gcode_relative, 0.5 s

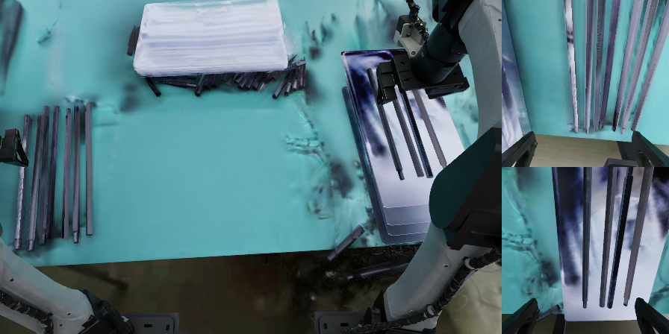R 396 -292 184, 12 -3 -99, 12 -99 4, 92. L 285 455 123, 0 -1 -100, 19 -98 1, 93. Camera 3 -1 709, 43 -1 -90, 0 -100 1

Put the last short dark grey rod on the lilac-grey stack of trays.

T1 G91 G1 X-0.3 Y-0.4 Z-0.9 A0.0 B0.7 C0.0 S93.2
T2 G91 G1 X0.0 Y0.0 Z0.0 A0.0 B0.0 C0.0 S92.9
